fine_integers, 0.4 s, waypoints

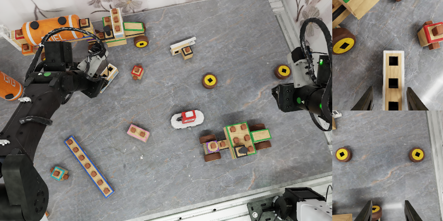R 309 -354 155, 50 -4 -87, -7 -100 0, 47. L 505 151 52, 36 -37 -86, -73 -68 -1, 50. Camera 162 7 759, 26 -6 -96, -22 -98 0
30906,-35422,15532,30109,-1099,8070,4653,50495,15124,5210,26089,-11478,7268,4983

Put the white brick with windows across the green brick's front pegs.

31030,-35464,15621,30173,-992,8049,4740,49861,15110,3882,26114,-11527,6886,5060
